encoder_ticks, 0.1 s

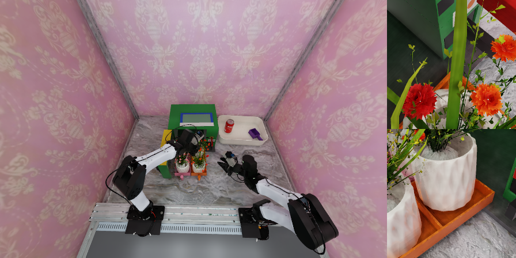R joints 20 66 16 26 -30 -13, 267 -117 123, 56 74 -37, 80 -60 -1, 31. L joints -36 96 67 -20 5 7, 357 31 136, 47 -46 -75, -70 -72 1, 20. Camera -100 40 889, 63 2 -78, 2 -100 0
2280,2799,2227,2344,1704,1905,31,1643,3140,2809,1826,2106,2123,20

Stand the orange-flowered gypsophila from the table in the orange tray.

2280,2799,2227,2344,1704,1905,30,1643,3160,2814,1818,2104,2125,16
